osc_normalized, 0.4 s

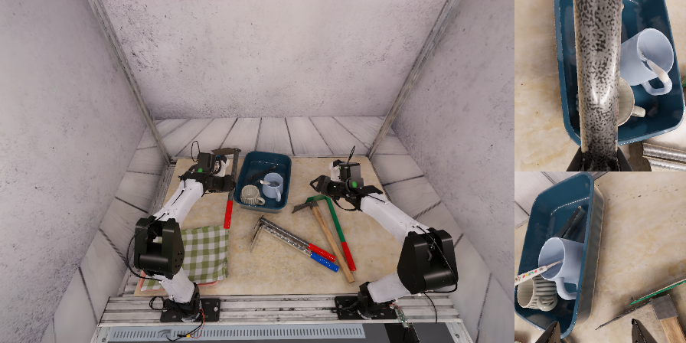R 410 -183 175, 64 42 -65, -4 -82 -57, 51. L 422 174 172, 47 -48 -74, -27 -88 39, 22. Camera -138 70 896, 66 0 -75, -1 -100 -1

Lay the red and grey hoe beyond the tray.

[-0.256, -0.366, -0.094, -0.547, 0.373, 0.236, -0.07, 0.251, 0.440, -0.177, 0.295, 0.161, 0.073, 1.00]
